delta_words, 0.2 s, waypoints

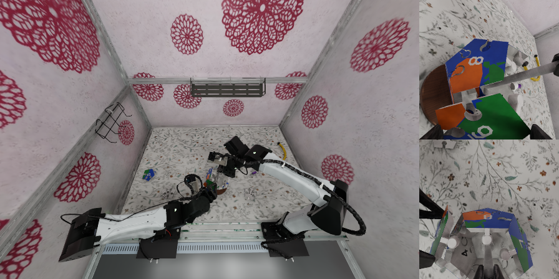R 49 599 295, -53 84 12, 21 0 98, 10. L -1 658 230, 46 45 77, 70 -72 0, 76. Camera 799, 0 77 64, 100 0 0

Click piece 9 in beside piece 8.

R right 10 down 20 near 9 tipnear 3 tipright 4 close 10 L right 9 down 1 away 4 cw 2 tipright 1 close 41
